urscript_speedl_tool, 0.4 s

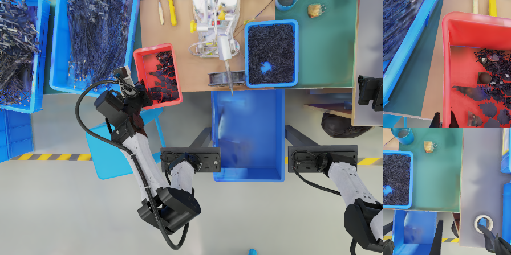R 330 709 27, -3 88 47, 100 -1 7, 92. L -315 915 21, -1 78 63, 97 -14 19, 6. Camera 1032, -15 98 -13, 99 16 0

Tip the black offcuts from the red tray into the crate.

speedl(in_tool([0.000, 0.000, 0.000, 0.00, 0.00, 0.00]), a=5) # right
rq_move(0) # right
speedl(in_tool([0.060, 0.001, -0.110, 0.00, 0.00, 0.00]), a=5) # left
rq_move(255) # left
